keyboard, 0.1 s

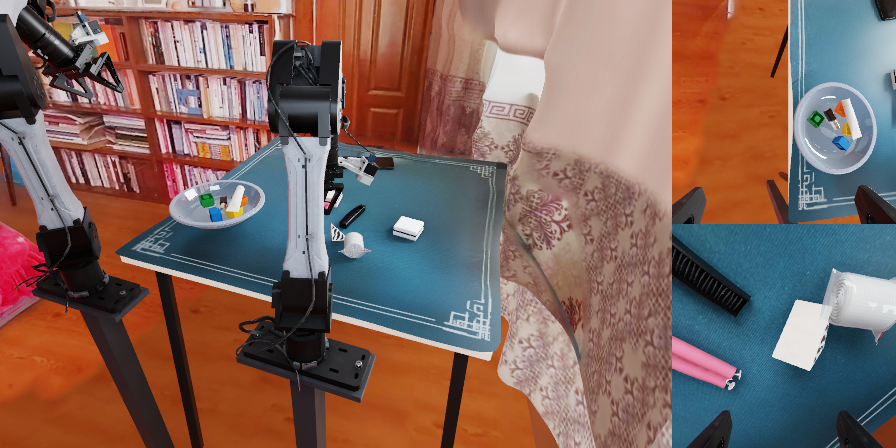R -26 423 751, -3 100 -8, 18 -8 -98, 68. L -509 212 874, 35 82 45, 92 -21 -33, 95. Camera 515, 0 54 84, 100 0 0

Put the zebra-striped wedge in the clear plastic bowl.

R> d2 f2 s1 e1
